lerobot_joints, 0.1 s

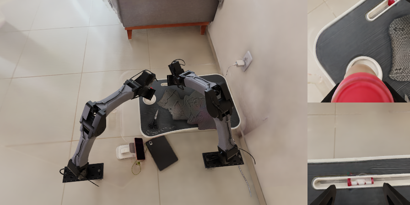R joints 25 128 97 -26 15 21, 516 -190 49, 57 -1 -82, -2 -100 0, 71. L joints -44 134 116 -43 -5 -8, 421 -5 77, 40 -27 -88, -57 -82 -1, 57. Camera -135 -4 995, 46 -3 -88, -9 -100 -2
{"right_j1.pos": 24.5, "right_j2.pos": 127.7, "right_j3.pos": 96.7, "right_j4.pos": -26.4, "right_j5.pos": 14.6, "right_j6.pos": 20.8, "right_grip.pos": 77, "left_j1.pos": -43.9, "left_j2.pos": 133.7, "left_j3.pos": 115.9, "left_j4.pos": -43.2, "left_j5.pos": -4.5, "left_j6.pos": -8.1, "left_grip.pos": 62}

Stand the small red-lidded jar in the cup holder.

{"right_j1.pos": 24.4, "right_j2.pos": 129.8, "right_j3.pos": 94.6, "right_j4.pos": -22.5, "right_j5.pos": 14.4, "right_j6.pos": 20.6, "right_grip.pos": 78, "left_j1.pos": -44.5, "left_j2.pos": 134.1, "left_j3.pos": 111.4, "left_j4.pos": -38.4, "left_j5.pos": -4.6, "left_j6.pos": -8.9, "left_grip.pos": 56}
